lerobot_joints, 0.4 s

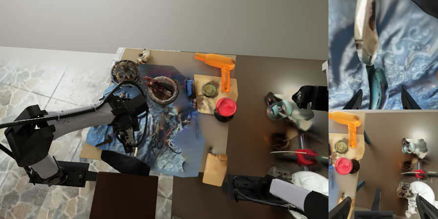R joints -14 78 98 -85 -6 -12, 274 -451 303, 44 -1 -90, -1 -100 0, 92. L joints -51 108 69 -52 0 113, 207 146 24, 0 2 -100, -28 96 2, 54. Camera -4 -24 858, 35 3 -94, 8 -100 0
{"right_j1.pos": -14.2, "right_j2.pos": 78.2, "right_j3.pos": 98.2, "right_j4.pos": -84.9, "right_j5.pos": -5.6, "right_j6.pos": -12.1, "right_grip.pos": 100, "left_j1.pos": -50.8, "left_j2.pos": 108.2, "left_j3.pos": 69.3, "left_j4.pos": -52.4, "left_j5.pos": 0.2, "left_j6.pos": 113.3, "left_grip.pos": 59}

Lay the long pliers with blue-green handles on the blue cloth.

{"right_j1.pos": -14.2, "right_j2.pos": 78.2, "right_j3.pos": 98.2, "right_j4.pos": -84.9, "right_j5.pos": -5.6, "right_j6.pos": -12.1, "right_grip.pos": 100, "left_j1.pos": -50.9, "left_j2.pos": 109.8, "left_j3.pos": 69.1, "left_j4.pos": -51.1, "left_j5.pos": 0.2, "left_j6.pos": 113.3, "left_grip.pos": 60}
